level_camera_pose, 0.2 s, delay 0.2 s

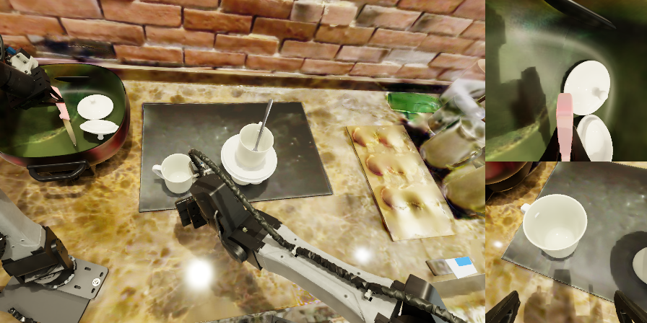R -4 590 247, -35 70 62, 87 0 49, 93. L -399 577 482, 31 87 37, 82 -44 35, 10. Camera 710, 15 85 51, 98 -18 0
R499647312465570562587500549093 L400644370531587537582456535010

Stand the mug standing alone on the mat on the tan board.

R495647315461566564586500551093 L401653368531591529577458548000
